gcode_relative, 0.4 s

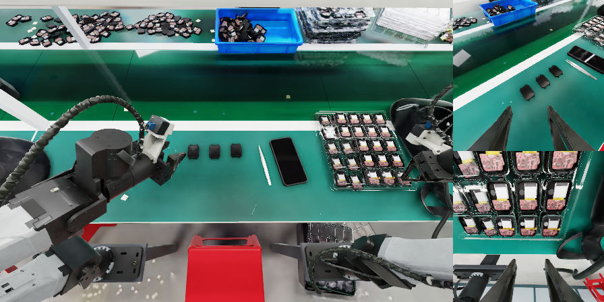R 196 -499 97, -6 2 -100, -1 -100 -2, 42. L 262 131 128, 66 -46 -59, -57 -82 -1, 54. Camera 57 -2 562, 42 -1 -91, 0 -100 1

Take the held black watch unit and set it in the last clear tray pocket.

T1 G91 G1 X-0.1 Y0.3 Z0.2 A0.1 B-0.1 C0.0 S41.0
T2 G91 G1 X0.0 Y0.0 Z0.0 A0.0 B0.0 C0.0 S54.9
